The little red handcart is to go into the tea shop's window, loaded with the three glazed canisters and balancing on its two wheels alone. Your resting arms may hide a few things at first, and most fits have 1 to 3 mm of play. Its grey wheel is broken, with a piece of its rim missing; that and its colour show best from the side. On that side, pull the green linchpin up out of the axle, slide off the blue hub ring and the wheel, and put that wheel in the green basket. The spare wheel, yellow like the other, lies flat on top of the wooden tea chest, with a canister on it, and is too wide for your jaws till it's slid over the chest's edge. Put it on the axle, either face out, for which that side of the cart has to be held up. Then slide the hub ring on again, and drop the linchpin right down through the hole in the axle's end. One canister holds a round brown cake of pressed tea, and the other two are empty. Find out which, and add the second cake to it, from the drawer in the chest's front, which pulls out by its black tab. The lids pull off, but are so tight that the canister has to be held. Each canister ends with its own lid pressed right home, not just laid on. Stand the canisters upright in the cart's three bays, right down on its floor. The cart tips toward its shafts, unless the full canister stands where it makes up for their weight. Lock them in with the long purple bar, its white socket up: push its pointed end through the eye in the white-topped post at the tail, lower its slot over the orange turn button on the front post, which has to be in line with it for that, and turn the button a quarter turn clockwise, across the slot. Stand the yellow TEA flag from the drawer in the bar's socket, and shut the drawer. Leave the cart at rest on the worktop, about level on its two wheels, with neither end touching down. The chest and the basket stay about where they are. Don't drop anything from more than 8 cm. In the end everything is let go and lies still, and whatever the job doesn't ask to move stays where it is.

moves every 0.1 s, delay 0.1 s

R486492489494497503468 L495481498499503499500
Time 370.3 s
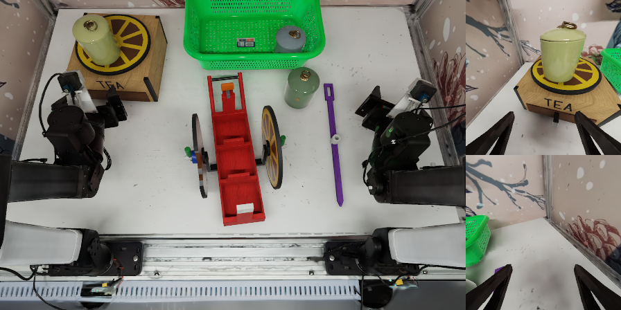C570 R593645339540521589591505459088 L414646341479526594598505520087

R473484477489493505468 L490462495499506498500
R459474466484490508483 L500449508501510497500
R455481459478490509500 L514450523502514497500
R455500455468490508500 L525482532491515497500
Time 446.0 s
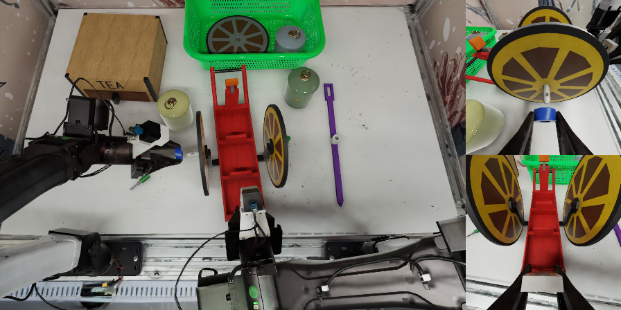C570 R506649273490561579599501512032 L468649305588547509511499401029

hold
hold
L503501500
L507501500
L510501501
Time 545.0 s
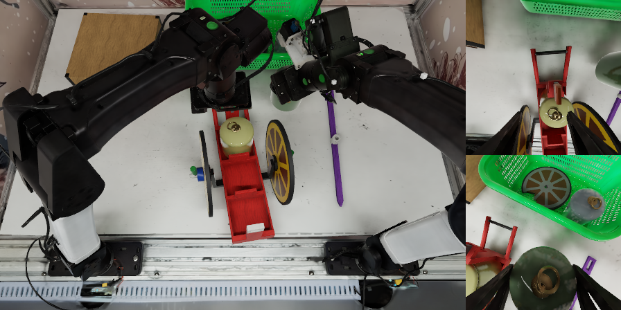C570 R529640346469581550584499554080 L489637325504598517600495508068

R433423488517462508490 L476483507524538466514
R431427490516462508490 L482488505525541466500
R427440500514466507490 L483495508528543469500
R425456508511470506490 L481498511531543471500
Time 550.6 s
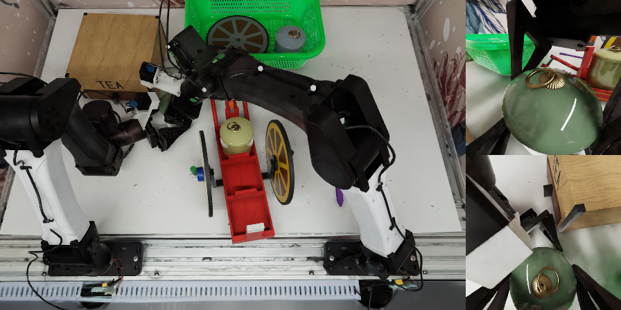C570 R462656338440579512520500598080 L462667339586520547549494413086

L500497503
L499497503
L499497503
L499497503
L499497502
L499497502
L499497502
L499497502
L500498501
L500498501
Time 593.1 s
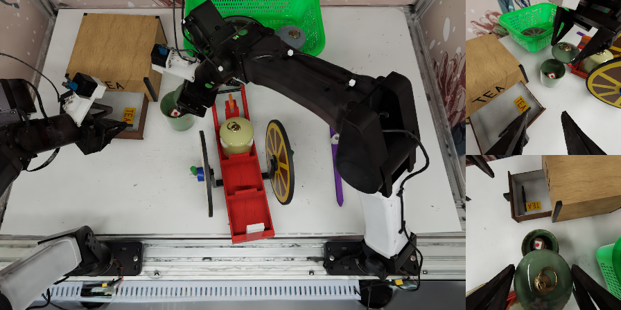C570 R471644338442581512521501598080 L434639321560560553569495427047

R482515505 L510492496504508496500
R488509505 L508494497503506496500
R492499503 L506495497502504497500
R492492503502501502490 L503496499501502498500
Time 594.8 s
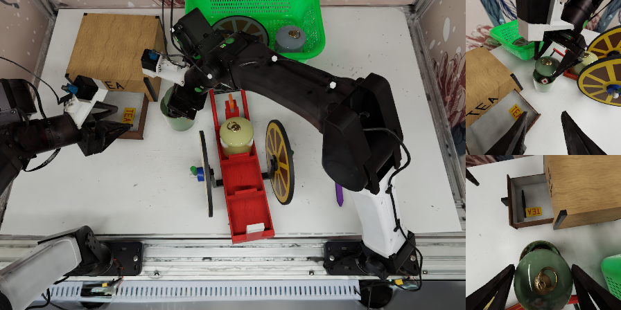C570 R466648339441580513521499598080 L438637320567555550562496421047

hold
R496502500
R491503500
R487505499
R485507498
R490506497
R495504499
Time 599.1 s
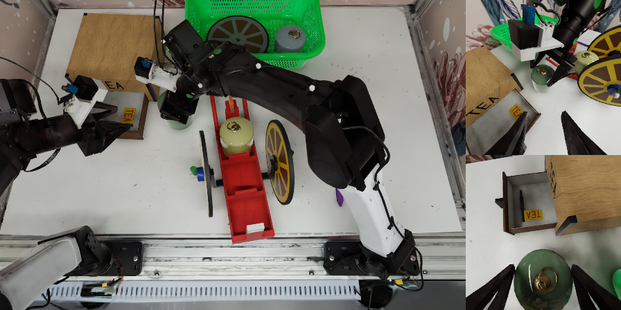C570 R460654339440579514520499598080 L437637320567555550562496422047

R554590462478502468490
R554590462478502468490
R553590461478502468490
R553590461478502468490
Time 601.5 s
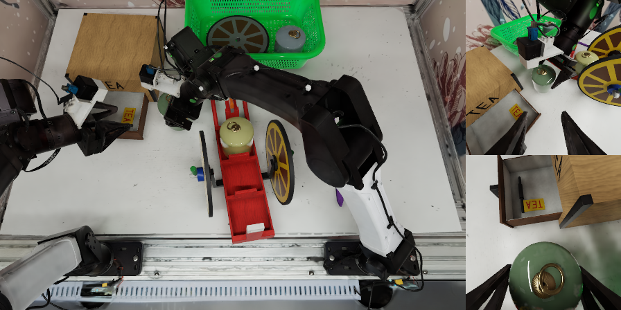C570 R463659337444582510520502598087 L437637320567555550562496422047

R494481505504500505500
R494482505504500505500
R496467505504500504500
R499452504503500504500
R509441508503505504500
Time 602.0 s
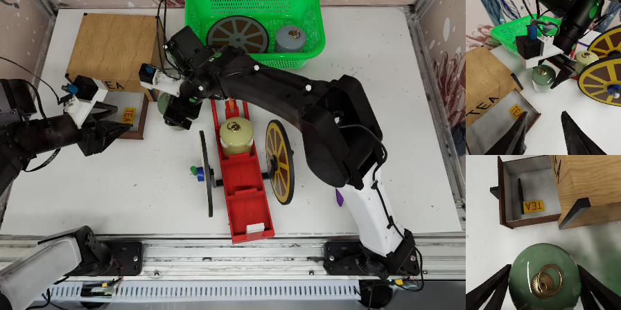C570 R462657338443581511521501598087 L437637320567555550562496422047

R520437511503511503500
R541448519502523501500
R557462531501534500500
R569478538499542498500
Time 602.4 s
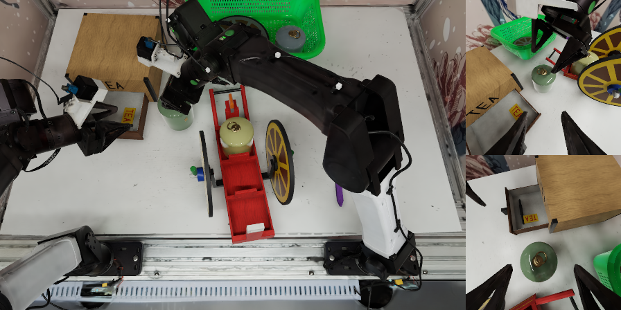C570 R467640341441578520532500595087 L437637320567555550562496422047

R571487542500546498500
R569492543501546499500
R569492542502546499500
R570492542503546500500
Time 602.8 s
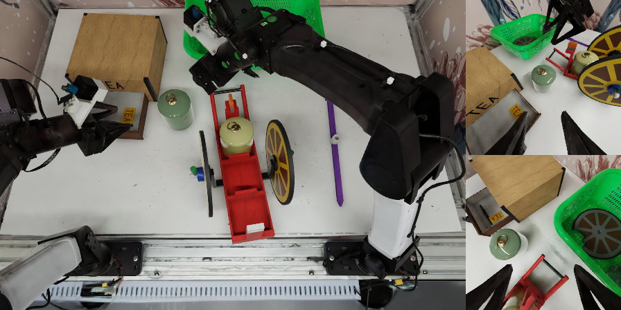C570 R488637352457581540568500573087 L437637320567555550562496422047

R571493542504545500500
R573497540504545500500
R574500539504545499500
R571501537504543499500
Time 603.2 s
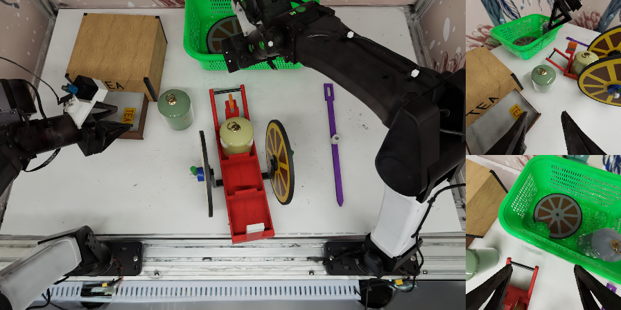C570 R509637364478581555593500538087 L437637320567555550562496422047

R569502535503541498500
R560504530502536498500
R552507527501532497500
R534512515500521496500
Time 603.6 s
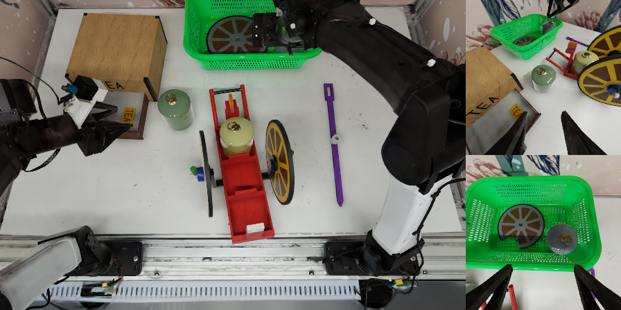C570 R528635375499579562600501500087 L437637320567555550562496422047

R520512506499513496500
R510511501498506496500
R505509500499504496500
R505509501499503496500
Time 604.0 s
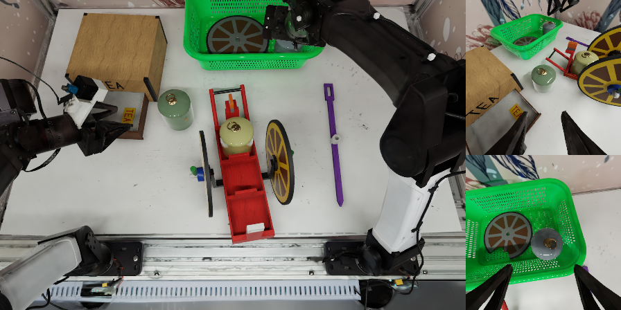C570 R534636378507579561599501487087 L437637320567555550562496422047

R505509501499503496500
R503508501499502496500
R502506500499501497500
R500502500
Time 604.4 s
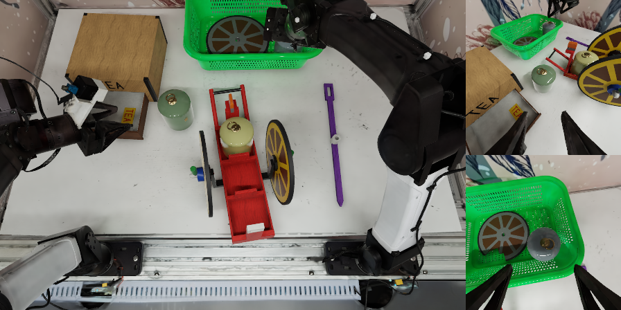C570 R535637378510579561599499485087 L437637320567555550562496422047

R498497500
R497496501
R497497500
R498499500
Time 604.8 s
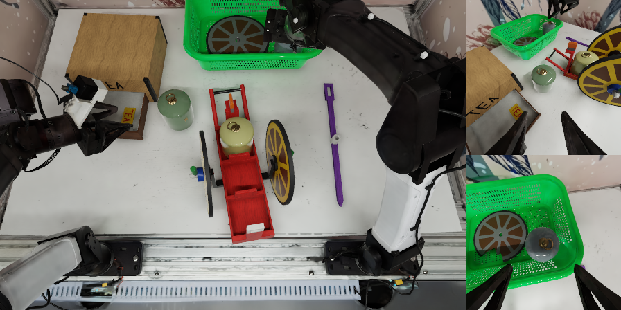C570 R535638378512579560599497484087 L437637320567555550562496422047

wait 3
R501512509
R503522517
R503522517
R504524520
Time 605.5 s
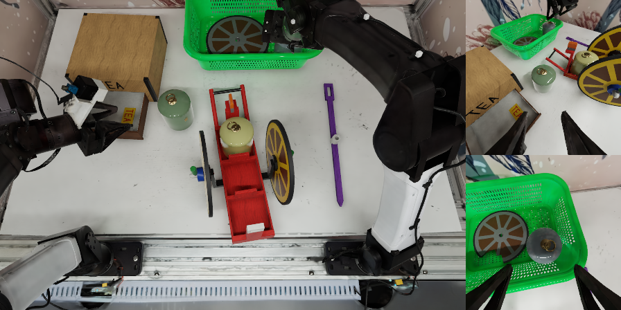C570 R534641379512579560599497484087 L437637320567555550562496422047

R505517520
R505513522502500502500
R504511520
R503510517
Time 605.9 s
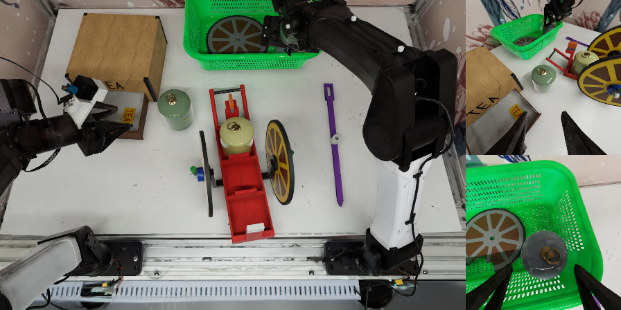C570 R535648383513580559599496484087 L437637320567555550562496422047

R502509514
R502508513
R503507513
R503507513
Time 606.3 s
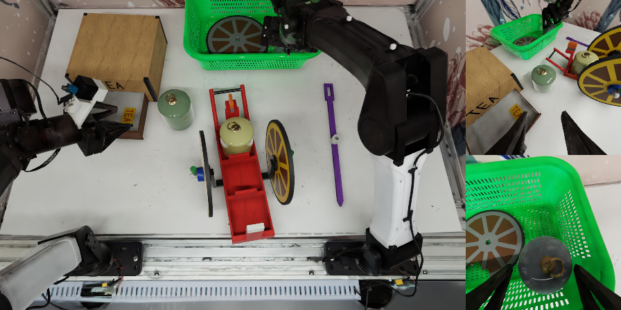C570 R535651386513580559599496483087 L437637320567555550562496422047

R502508512
R502507511
R502505510
R501504508
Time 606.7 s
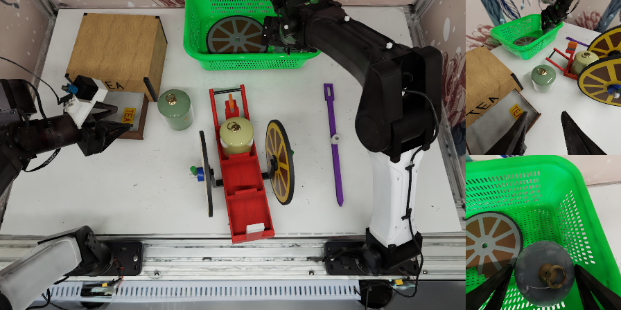C570 R536653388514579559598496483087 L437637320567555550562496422047

R501502507
R501501506
R501501506
R501501506
R501501506
R501501504
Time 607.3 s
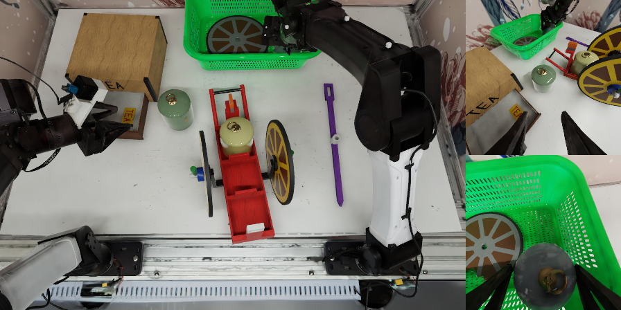C570 R536654389512579560599497484087 L437637320567555550562496422047

hold
hold
hold
hold
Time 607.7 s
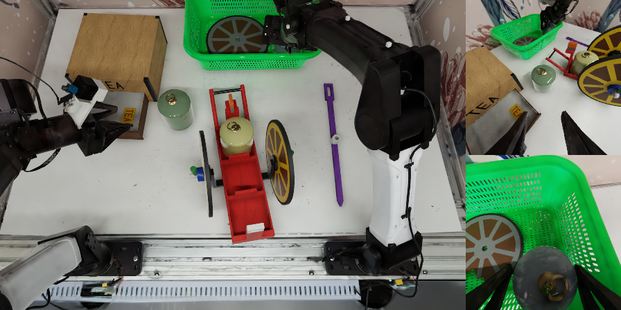C570 R536654390511579560599498485087 L437637320567555550562496422047

R500500500500501500484
R500500500500500500484
R499500499500500500490
R500500499500500500491
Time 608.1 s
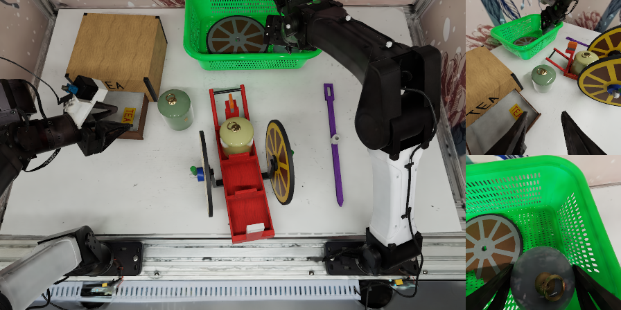C570 R536654390511579560599498484081 L437637320567555550562496422047

R500500499500500500491
hold
R499492502504501501490
R498484505507500502490
R499474507510501503490
R500465508512501503490
R500447504514501504490
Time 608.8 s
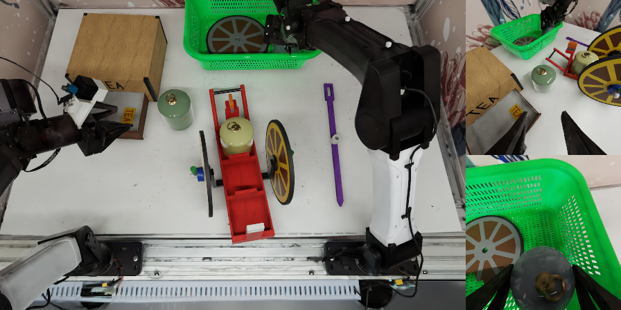C570 R536654391511578562599498484081 L437637320567555550562496422047

R500429502517501505490
R501414502519501505490
R501402503521501506490
R500404503521501506490
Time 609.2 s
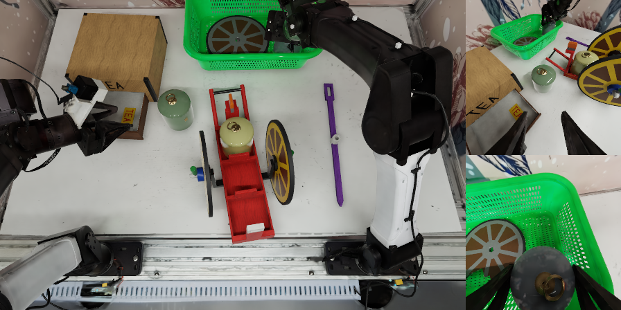C570 R537647390510575565599501484081 L437637320567555550562496422047

R500414502519501505490
R500434502515501503490
R500448503513501502490
R490450487509499501490
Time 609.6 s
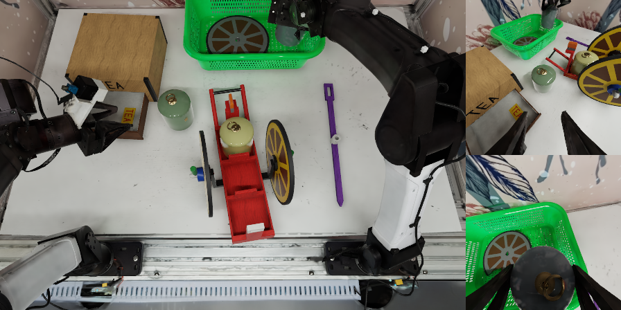C570 R537634390508570571599505484081 L437637320567555550562496422047

R480446471507497501490
R469442454506496500490
R462440442504495500490
R463444438503495500490
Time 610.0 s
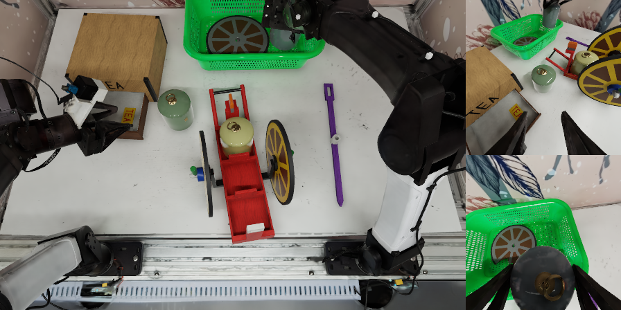C570 R530629382505571570599503490081 L437637320567555550562496422047

R469452437501497500490
R477461436499498499490
R482466434498499499490
R484468432498499498490
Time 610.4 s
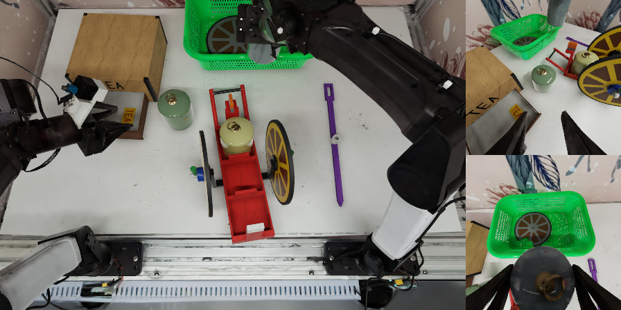C570 R515620363499573568600502500081 L437637320567555550562496422047

R486469431498499499490
R488470430498499499490
R492472430498500499490
R495475429498500498490
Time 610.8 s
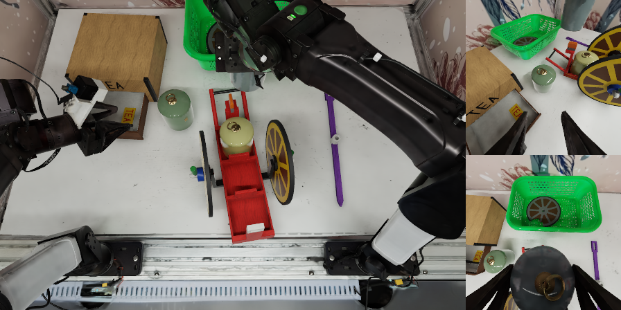C570 R506616342495578562600500507081 L437637320567555550562496422047

R497477429498500498490
R502485430498499498490
R507493432497499498490
R515504439498500498490
